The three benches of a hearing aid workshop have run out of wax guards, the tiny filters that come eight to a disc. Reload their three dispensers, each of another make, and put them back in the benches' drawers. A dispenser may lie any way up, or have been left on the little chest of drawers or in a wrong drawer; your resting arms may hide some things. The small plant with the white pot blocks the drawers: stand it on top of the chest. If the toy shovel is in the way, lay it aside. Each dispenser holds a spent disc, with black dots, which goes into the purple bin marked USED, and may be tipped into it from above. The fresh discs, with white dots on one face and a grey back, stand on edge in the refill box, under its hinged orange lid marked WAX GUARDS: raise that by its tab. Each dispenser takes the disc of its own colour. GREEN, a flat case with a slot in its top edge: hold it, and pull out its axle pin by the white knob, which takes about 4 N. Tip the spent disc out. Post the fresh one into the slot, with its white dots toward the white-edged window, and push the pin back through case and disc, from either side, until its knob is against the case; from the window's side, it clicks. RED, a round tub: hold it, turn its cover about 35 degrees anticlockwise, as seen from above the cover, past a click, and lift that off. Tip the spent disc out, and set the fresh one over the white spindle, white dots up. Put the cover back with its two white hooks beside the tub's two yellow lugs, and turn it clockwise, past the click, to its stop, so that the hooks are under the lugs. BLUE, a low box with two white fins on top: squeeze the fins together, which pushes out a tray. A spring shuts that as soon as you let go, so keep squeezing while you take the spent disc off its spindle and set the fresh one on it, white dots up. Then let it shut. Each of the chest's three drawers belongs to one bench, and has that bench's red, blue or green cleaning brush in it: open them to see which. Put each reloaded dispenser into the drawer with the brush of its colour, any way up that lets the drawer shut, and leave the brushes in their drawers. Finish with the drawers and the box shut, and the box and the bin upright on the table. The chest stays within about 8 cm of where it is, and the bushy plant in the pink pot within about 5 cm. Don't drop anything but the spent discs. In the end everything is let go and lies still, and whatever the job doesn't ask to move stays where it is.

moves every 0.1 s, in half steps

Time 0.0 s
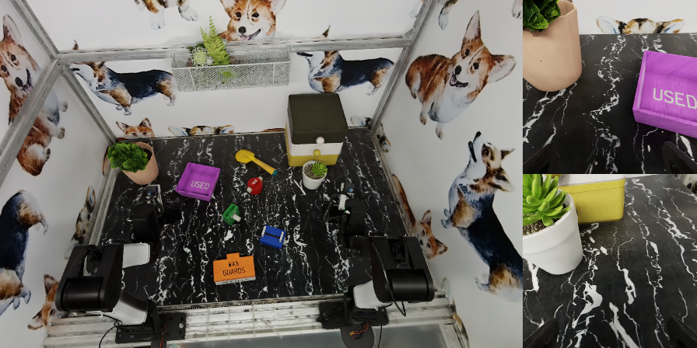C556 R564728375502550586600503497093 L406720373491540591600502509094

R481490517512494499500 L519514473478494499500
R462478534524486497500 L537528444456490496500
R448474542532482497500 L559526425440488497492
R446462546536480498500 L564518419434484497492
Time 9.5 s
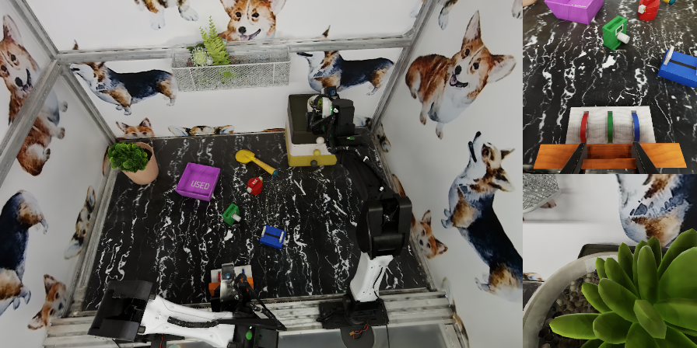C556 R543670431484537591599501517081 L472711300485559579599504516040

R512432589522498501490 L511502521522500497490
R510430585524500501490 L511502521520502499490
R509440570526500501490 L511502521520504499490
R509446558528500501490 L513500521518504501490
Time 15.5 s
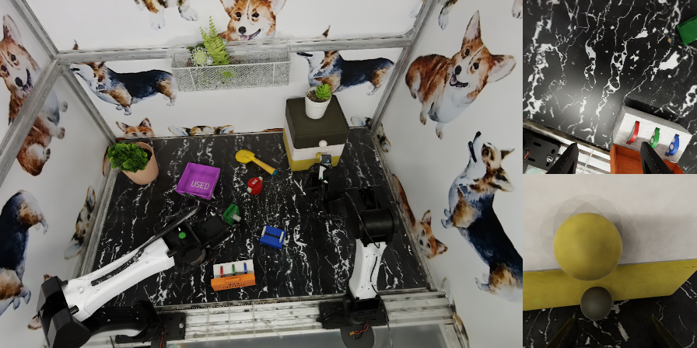C556 R552732411500540591600494502057 L447705315487597522588501548055

R465488520536496512490 L500500490
R463484520532494511500 L500500496
R465460520532492511500
R469458517526492511500
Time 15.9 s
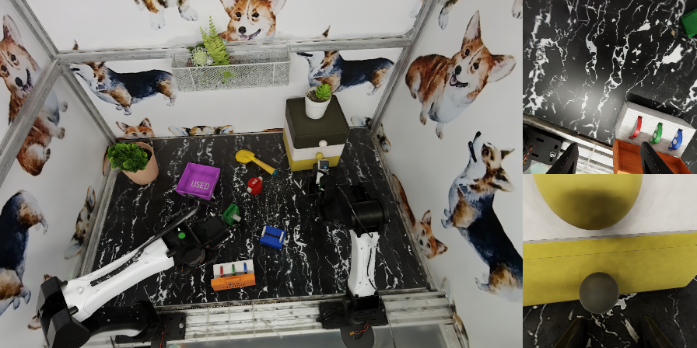C556 R551737412501535594600496500050 L447705314488597520588502547055

R469460513520490509500
R469460511518490507500
R469460511518490507500
R469460511518490507500
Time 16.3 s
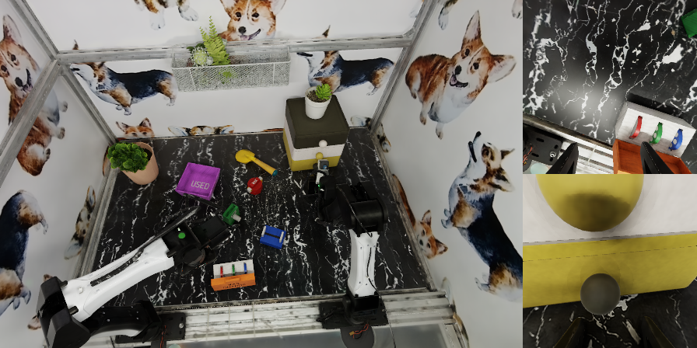C556 R551737412501534594600496501050 L447705314488597520588502547055

R473462511518492507500
R479462511516492507500
R487464511516496507500
R494466510514498505500
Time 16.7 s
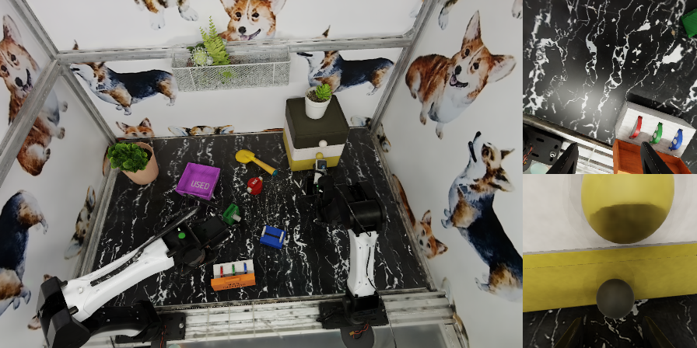C556 R548735412498531595600498503050 L447705314488597520588502547055

R498474508510498504500
R498482506506498502500
R500490504
R502492502
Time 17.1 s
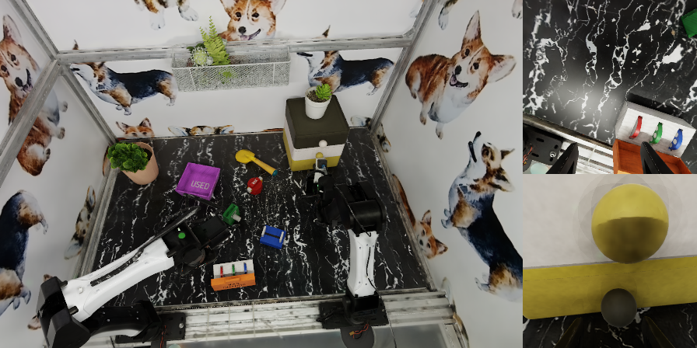C556 R547733413496528596600499504050 L447705314488597520588502547055

R504494502
R504494502
R502494502
R500496502
R500496502
R502496502
R502496502
R500496502
R500496502
R500496502
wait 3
R499492484502490500500
R499486468504480498500
R508488456502480500500
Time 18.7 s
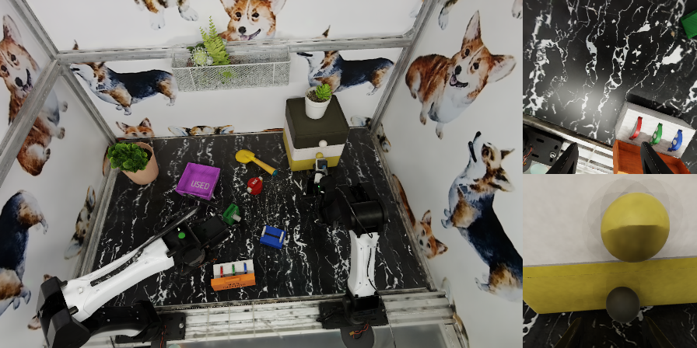C556 R547732411492528596600500509050 L447705314487597520588502547055

R522492453500486498500
R513494469502490498500
R503496482502492498500
R496498492502494498500
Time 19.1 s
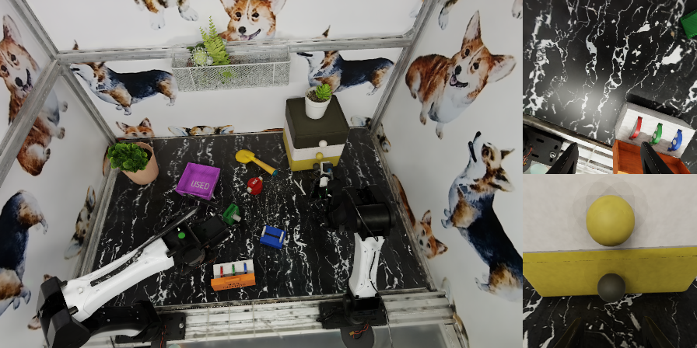C556 R550731407488528595599501512050 L447705314487597520588502547055

R496502492502496496500
R500502492
R500502492
R500502494
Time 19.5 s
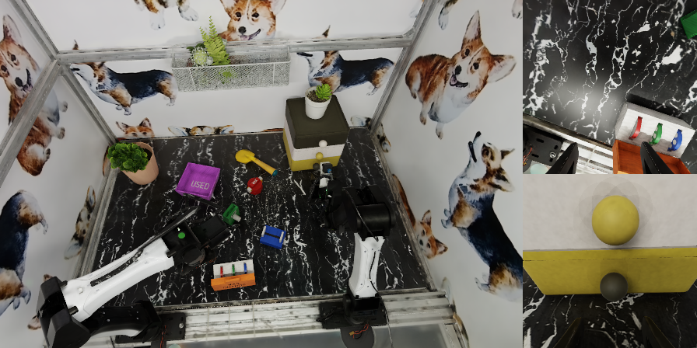C556 R549731406487527595599500513050 L447705314487597520588502547055

R500502496
hold
hold
hold
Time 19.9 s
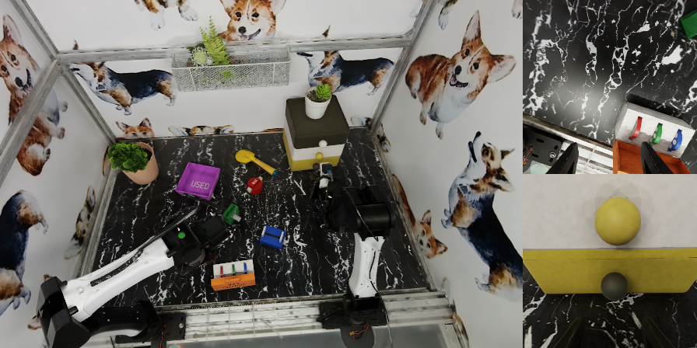C556 R549730406487527595599499514050 L447705314487597520588502547055

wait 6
R499508512496498502500
R497514524494498500500
R494514538494496500500
R494516548
R494522546494498500500
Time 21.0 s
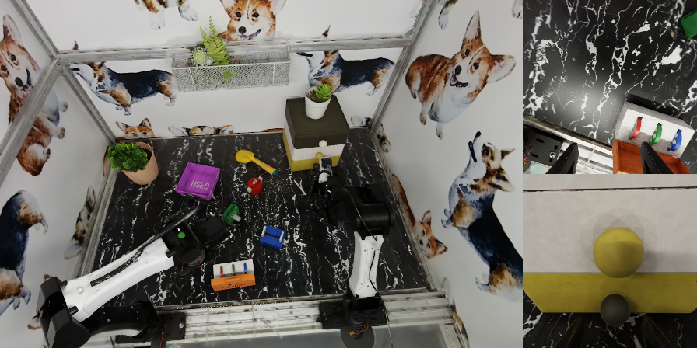C556 R549728412486524596599499515050 L447705314488597520588501547055

R498526544494498500500
R499528528494498500500
R499526514492500500500
R500526504492500500500
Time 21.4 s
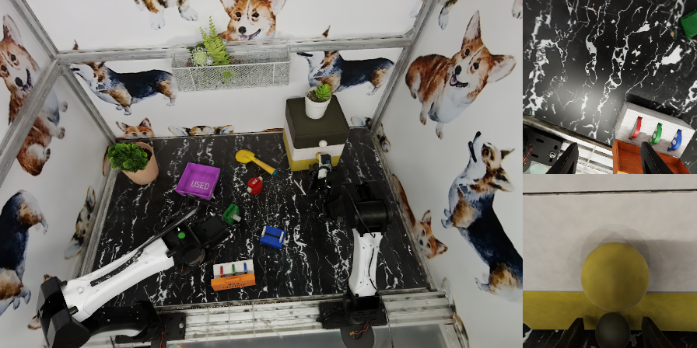C556 R548728416485524596599499515050 L447705314488597520588501547055

R500524504492500500500
R498522504494500500472
R498522504494500500472
R498518504494500500485
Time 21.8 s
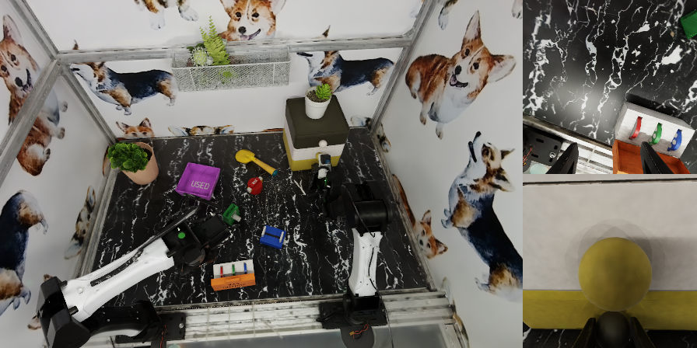C556 R548729416485525596599499515029 L447705314488597520588501547055

R498518502494500500493
R500516502496500500493
R500516500496500500493
R500516498
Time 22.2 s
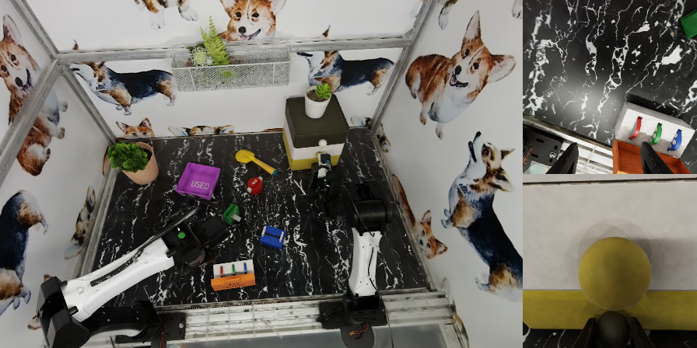C556 R548729417485524596599500515029 L447705314488597520588501547055

R500516496
R500516496
R500516496
R500516494
R500516494
R500516494
R500516496
R500516494494500500490
R500516494
R500516494494500500490
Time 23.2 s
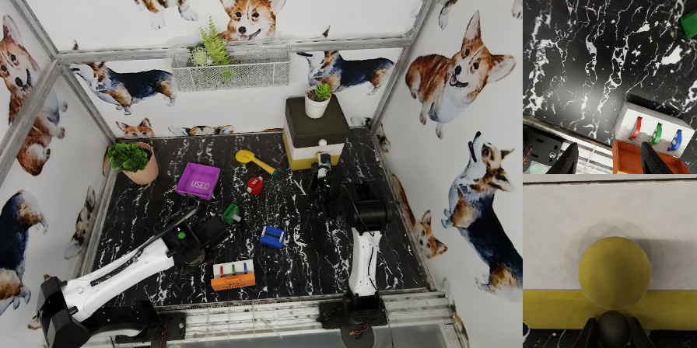C556 R548729417485524596599500515029 L447705314488597520588501547055

R500516494494500500490
R500516494494500500490
R503508468494500498490
R509500442492500498490
R512510412480498495490
R515522397468498495490
R515530395460498492490
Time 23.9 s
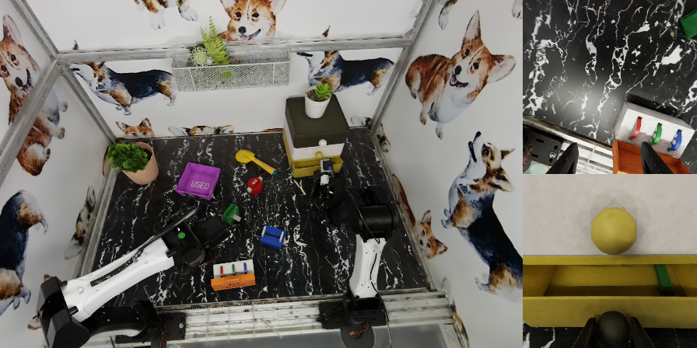C556 R550729406486530594599499515029 L447705314488597520588501547055

R515542393452498492490
R517544391448498492490
R517544389446498492490
R517540391450498492490
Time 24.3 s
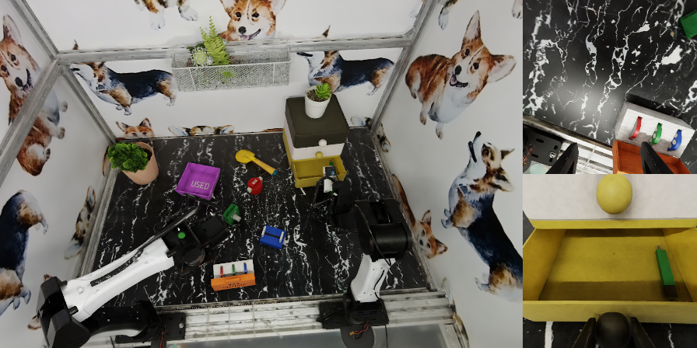C556 R552729394486546588599499516029 L447705314488597520588501547055

R519534397452500492490
R518530405458500492490
R518526413462500494490
R515522425470500495490
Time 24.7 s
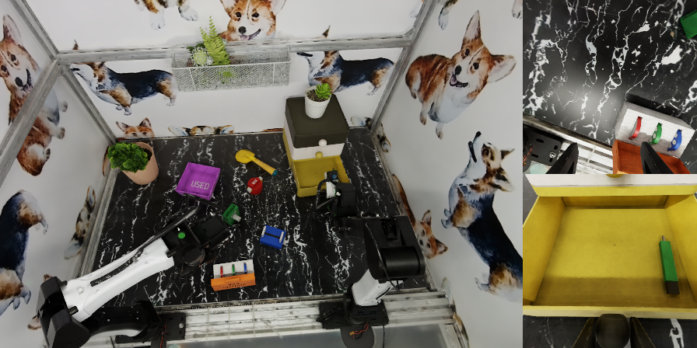C556 R553730384487558580599500517029 L447705314488597520588501547055

R515514437478502495490
R514512451484502495490
R512512462488502497490
R509512470490502498490
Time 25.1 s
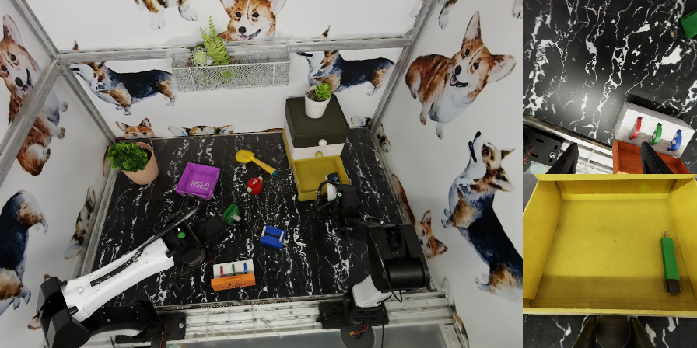C556 R554730380487562577599500517029 L447705314488597520588501547055

R509512474492502498490
R511510476494502498490
R509508476494502498490
R509508478494502498490
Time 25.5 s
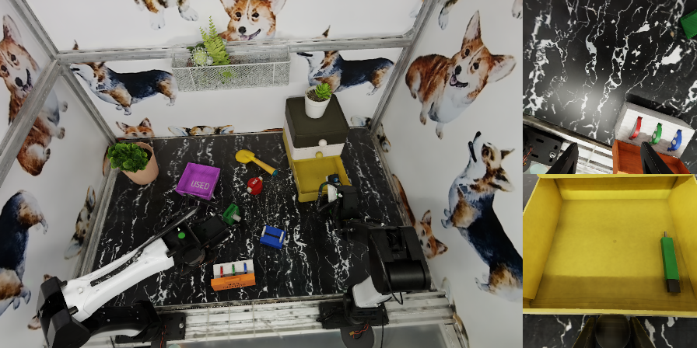C556 R554730379487562577599500517029 L447705314488597520588501547055

R507508484494502498490
R506508490
R504508494
R504508496
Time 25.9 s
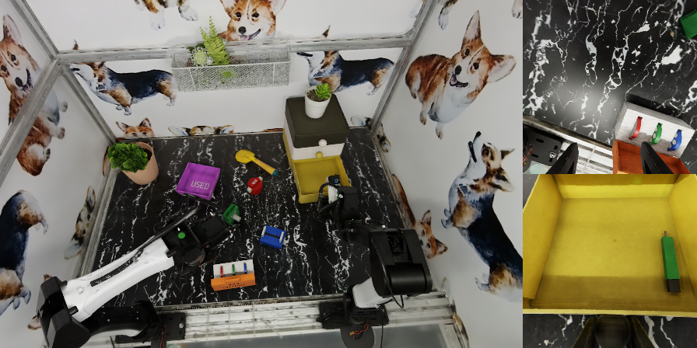C556 R554730378487563576599500517029 L447705314488597520588501547055

R504508496
R504508496
R504508496
R504508496
R504508496
R504506496
R504506496
R504506496
R504506496
R504514490492500500522 L509504532509490512505
R503522482488500499522 L517506567519478523505
R501502482490500500515 L530502599529470529506
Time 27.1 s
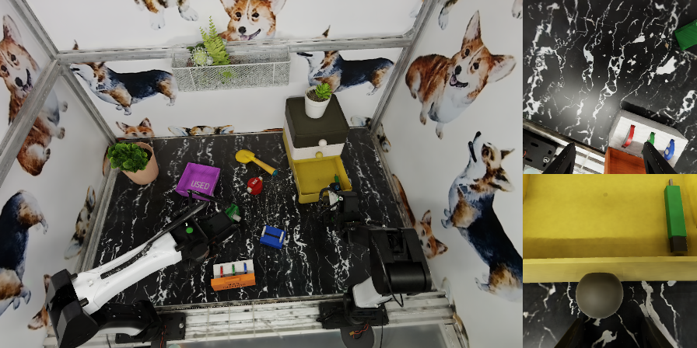C556 R557738371491574567599500514050 L449705319481595523586504551060

R483438517514494503500 L535498612535464528500
R483410523518494505500 L537498618541462526510
R483390527524494505500 L537504618543460526508
R480370543532494507500 L535528616539460528500
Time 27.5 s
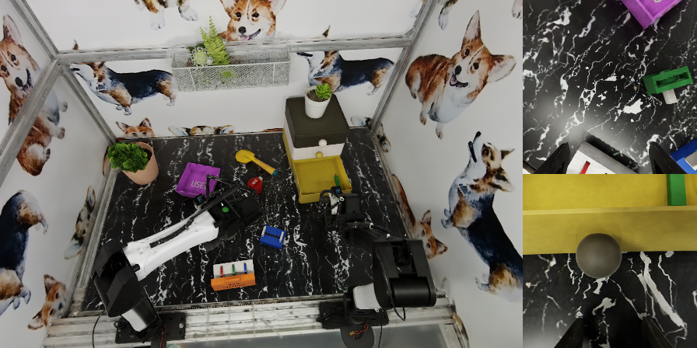C556 R558737364492580560599499514050 L458706338465587535575504566070

R479354559540494508500 L531544611535462530500
R479350571546494508500 L529560603531466531506
R479354573550492508500 L530568597527468531506
R477372571548492508500 L523562575521476527505
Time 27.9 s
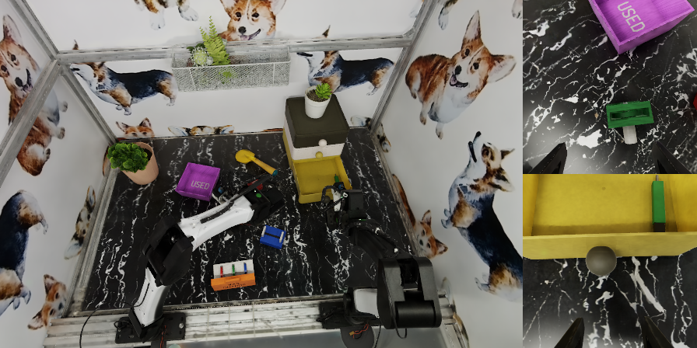C556 R559729363493579561599499513050 L467716355450577540562500578076

R477386573546492508500 L515552557515482521500
R475392575546492508500 L495528526507490516500
R475392577546492508500 L488510509503494514500
R475392577548492508500 L482504497499496514500
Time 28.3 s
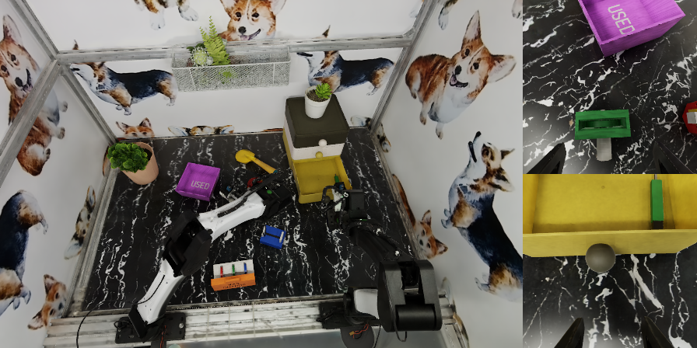C556 R559728363493579561599499513050 L470720361446573541558497581077

R474392579548492508500 L484506495497498512500
R477400573546492508500 L484510493495498512500
R481418559538494508500 L484514491495500514500
R484444543530496505500 L486512493495500512500
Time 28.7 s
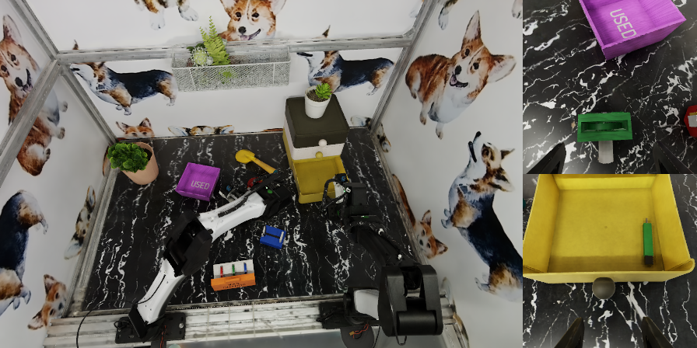C556 R558719369491571570599499514050 L469720361444572541558499582077

R489464530520496505500 L490510496498500508500
R491474524516498503500 L494504496
R495482518512498503500 L496502498
R497488512508500500500 L496502496
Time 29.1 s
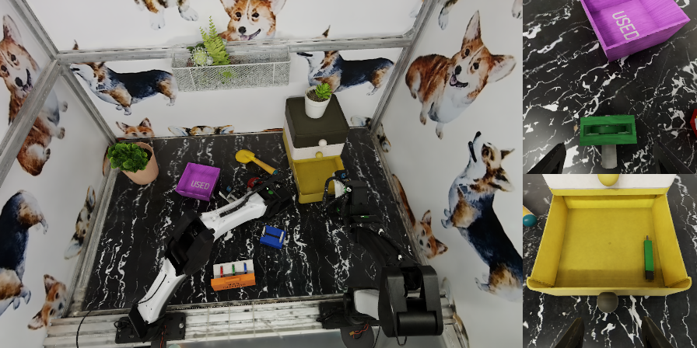C556 R556716372489566574599499516050 L468721361442571540557501582077

R500494506 L498502496
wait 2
R502504498
R502504498
R502504498
R502504498
R502504498
R502504498
R502504498
hold
L495516512502498498500
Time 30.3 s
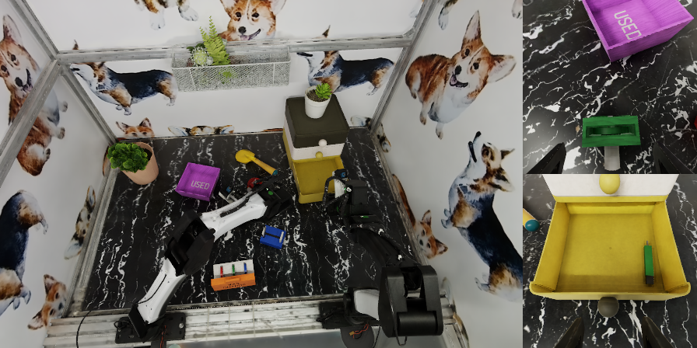C556 R556715373489565575599499516050 L468721360441570540557502582077

L491532522504498496500
L481544523502496498500
L473548523500494500500
L481534519
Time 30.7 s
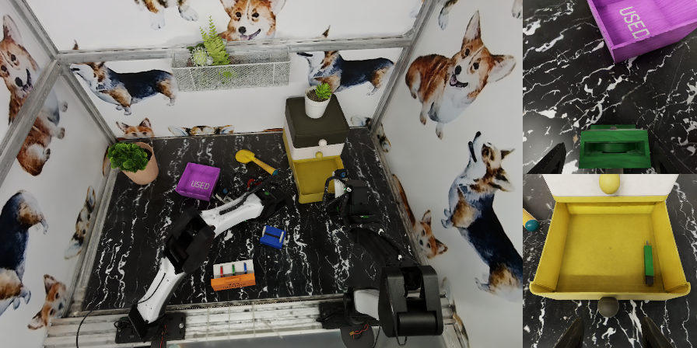C556 R556715373489565575599499516050 L464726362440570538555501584077

L491524514
L502518510
L502516508
L502516506
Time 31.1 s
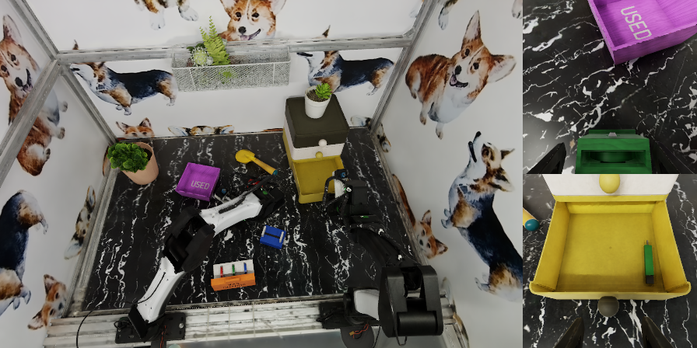C556 R556715373489565575599499516050 L464727363440571538554500584077

L500514506
L500514504498502504468
L500508504500500502468
L498502504500500502483
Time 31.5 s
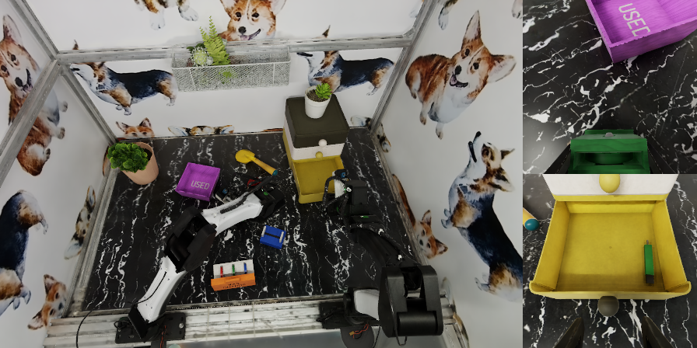C556 R556715373489565575599499516050 L464728363440570538555501584058

L500502502500500500488
L500502502500500500488
L500504502500500500488
hold
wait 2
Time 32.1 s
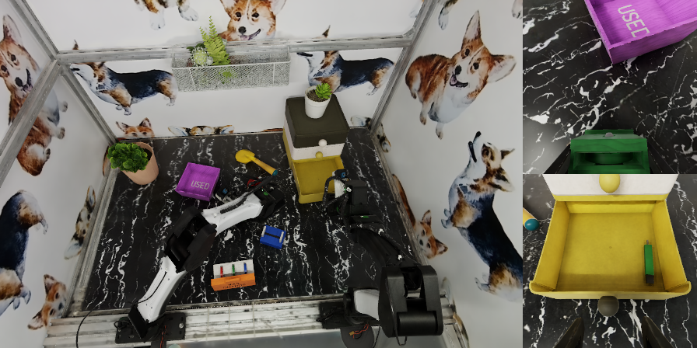C556 R556715373489565575599499516050 L464728363440570539555501583058

hold
R467500481493504524500 L500464500500500498490
R436500461488508546500 L498424502502502496490
R402488448485512563500 L499394512511508486490
R387474441487514575500 L503370518519514477490
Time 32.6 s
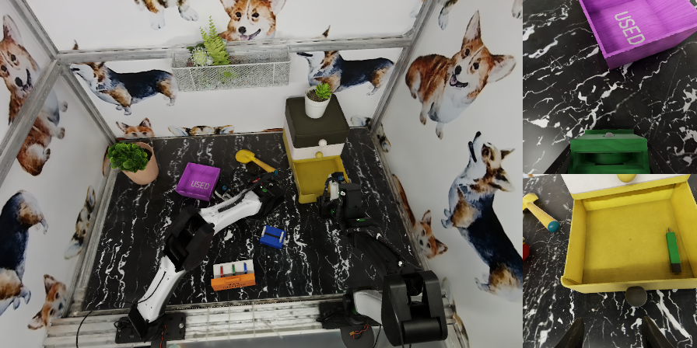C556 R546714368479565573598518512050 L463724365441570540556500583058

R382460447488518584500 L482364509521522471490
R386454453490522588500 L460370500521528469490
R384450455492522590500 L446388494519534473490
R380442459494522592500 L450404498519538473490
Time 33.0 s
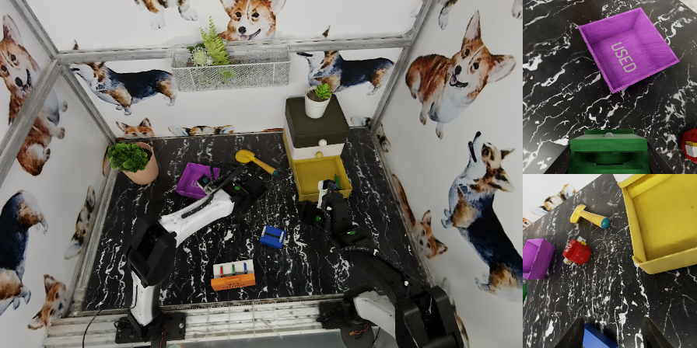C556 R526709359458557571583555504050 L453710364453573550564490576058

R378440461494522594500 L464404492523542469490
R379440465494524594500 L471398485528546465490
R385434465496526596500 L481386471534546459490
R387426467498526598500 L488380461538548456490
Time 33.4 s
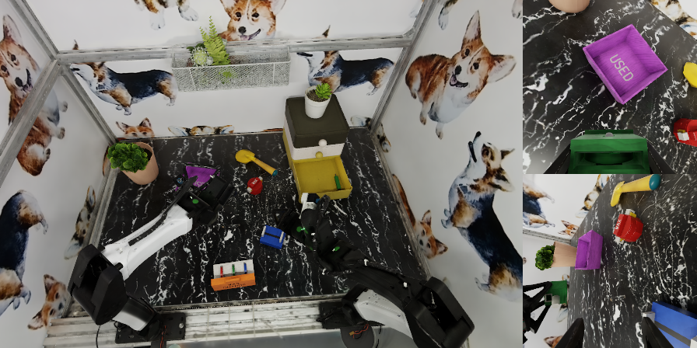C556 R504704349441542569554584496050 L443699359472573562574476562058

R391412467497526602500 L504382448540548454490
R391396467499526604500 L517390435542548456490
R403392466497524602500 L529408439536540462490
R414394464498522600500 L530424449532534465490
